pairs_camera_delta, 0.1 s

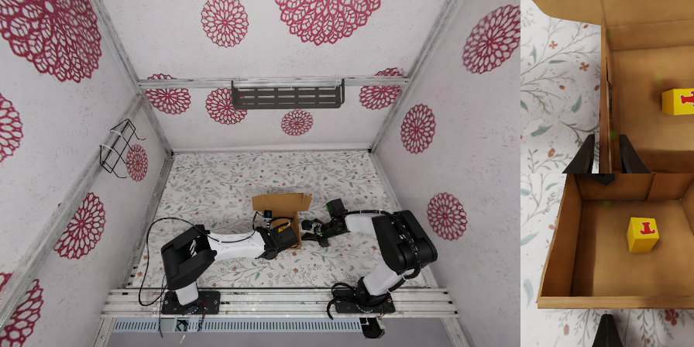R 183 271 900, -75 43 50, -1 -76 64, 0. L 16 257 875, -7 6 100, 100 7 6, 25. Camera 891, -2 -63 -78

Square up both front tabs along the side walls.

R: position x=-3 y=+0 z=+1 rotation rx=+0.4 ry=+0.1 rz=+0.1 | L: position x=-2 y=-1 z=-1 grip=-8
